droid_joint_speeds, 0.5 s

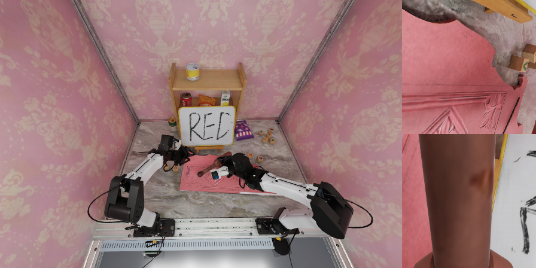R joints 43 79 39 7 2 -78, 296 -36 145, 64 55 -54, 53 21 82, 45. L joints -12 89 55 -23 40 -45, 334 125 143, 29 -72 -63, 22 -59 78, 53. Camera -92 69 894, 62 0 -79, -1 -100 -1

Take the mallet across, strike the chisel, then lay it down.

[-0.32, 0.31, -0.42, 1.57, -0.60, 0.21, 1.00, -0.21, -0.36, -0.48, 0.78, 0.65, -0.80, 0.42]
